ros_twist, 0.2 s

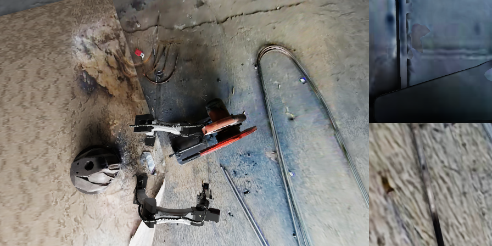R 463 -132 146, 29 36 -89, 95 0 31, 31. L 354 282 81, 42 25 -87, 51 -86 0, 61. Camera 273 96 1194, -3 20 -98, 99 16 0

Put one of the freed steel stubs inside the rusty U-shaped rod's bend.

right_twist: {linear: {x: -0.015, y: -0.009, z: 0.027}, angular: {x: -0.01, y: 0.03, z: -0.08}}
right_gripper: {position: 0.032}
left_twist: {linear: {x: -0.001, y: 0.000, z: -0.002}, angular: {x: 0.00, y: 0.00, z: 0.00}}
left_gripper: {position: 0.062}
